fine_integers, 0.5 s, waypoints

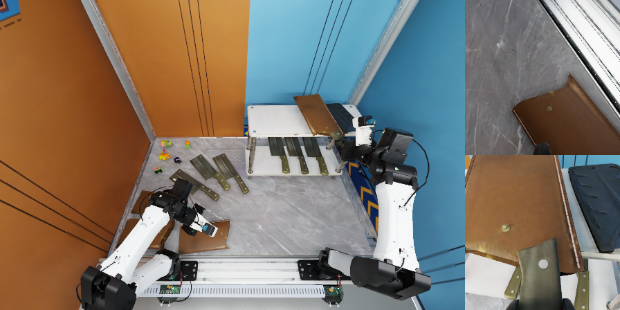R 349 -343 379, 89 16 -43, 15 -99 -7, 32. L 127 151 147, -7 -64 -77, -82 47 -32, 0. Camera -136 53 891, 64 1 -77, 0 -100 -1
34859,-34296,37893,-25404,-1332,-15977,3170,12673,15051,14736,12003,-23616,8017,0

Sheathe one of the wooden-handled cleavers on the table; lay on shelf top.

36321,-36491,39292,-26431,-929,-16274,0,12683,15031,14746,11989,-23626,8036,0
